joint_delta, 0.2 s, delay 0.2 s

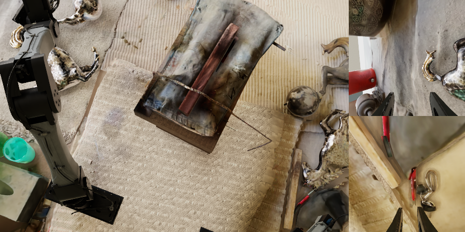R joints -68 92 23 -16 -10 -45, 98 -389 73, 20 -1 -98, -39 -92 -7, 22. L joints 32 127 87 -4 -28 51, 435 590 196, 28 74 -61, 2 -65 -76, 49. Camera 24 -43 1229, 25 9 -96, 35 -94 0

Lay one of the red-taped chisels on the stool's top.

R466548480544504469499 L500500500500500500501
